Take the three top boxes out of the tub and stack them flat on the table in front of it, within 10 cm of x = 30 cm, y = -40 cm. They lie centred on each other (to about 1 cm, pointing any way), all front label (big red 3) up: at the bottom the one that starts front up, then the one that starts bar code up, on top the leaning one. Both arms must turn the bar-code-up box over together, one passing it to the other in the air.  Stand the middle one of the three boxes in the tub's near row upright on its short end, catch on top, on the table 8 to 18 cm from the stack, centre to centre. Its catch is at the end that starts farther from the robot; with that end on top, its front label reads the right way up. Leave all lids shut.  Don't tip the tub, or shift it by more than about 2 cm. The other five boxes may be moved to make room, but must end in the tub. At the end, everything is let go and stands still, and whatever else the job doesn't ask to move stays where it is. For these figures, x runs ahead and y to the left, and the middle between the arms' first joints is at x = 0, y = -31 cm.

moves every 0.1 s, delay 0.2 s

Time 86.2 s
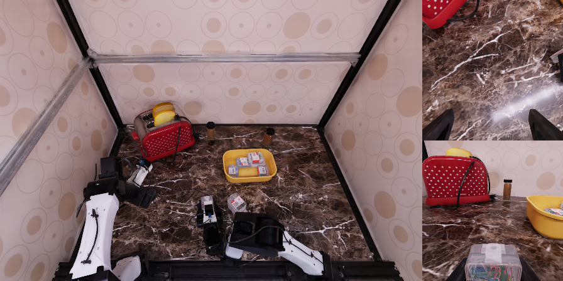C550 R495715346486500599599496514048 L437687344521587544591498460087

R500500501500500500532
R500499501500500500532
R500497500500500500521
R500494500
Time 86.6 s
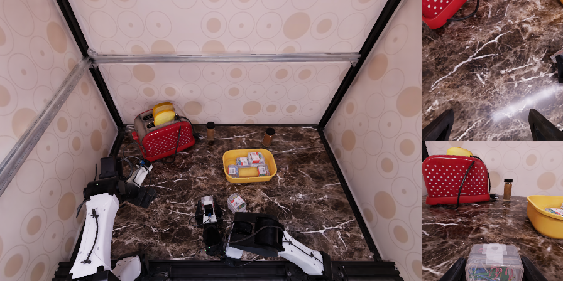C550 R495716346486501599599495514068 L437687344521587544591498460087

R501479496496501502500
R502464493491501502500
R505446486485502502500
R506436480480502504500
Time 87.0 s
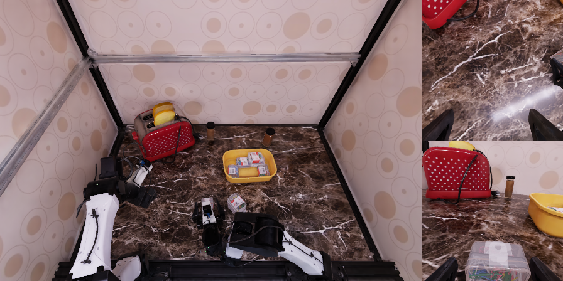C550 R495717346485504599598491516079 L437687344521587544591498460087

R514453474476502499500
R521475471473502494500
R528487467470502490500
R533484464469502490500
